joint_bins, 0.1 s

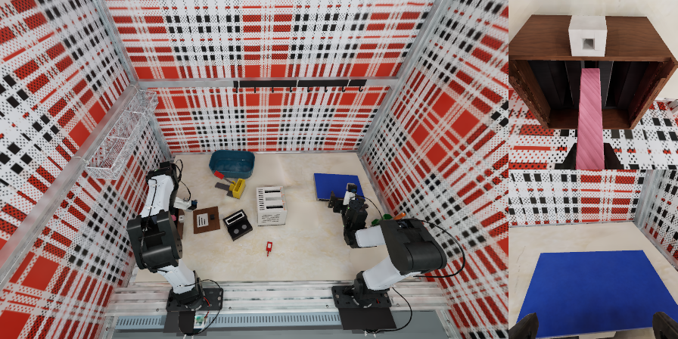R joints 3 90 17 58 14 0, 382 -322 107, 96 -17 -24, -16 -99 6, 91. L joints 16 96 79 -69 -24 98, 285 450 139, -4 40 -92, -99 -14 -2, 15. Camera -138 87 896, 65 -1 -76, -1 -100 0

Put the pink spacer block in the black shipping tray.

128 128 128 128 128 128 255 128 128 126 129 128 128 0
